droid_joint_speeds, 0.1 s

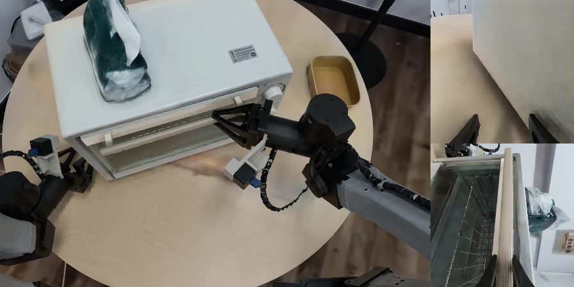R joints 24 85 42 38 -45 -92, 321 -32 240, 34 94 -7, 6 5 100, 17. L joints 11 105 10 74 31 -2, 343 289 50, 89 -35 -31, -29 -93 22, 56. Camera 58 -3 730, 40 -4 -92, -5 -100 2

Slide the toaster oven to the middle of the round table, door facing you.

[-0.01, 0.00, 0.00, 0.00, -0.02, 0.06, 1.00, 0.02, -0.06, -0.01, -0.05, 0.04, 0.01, 0.40]
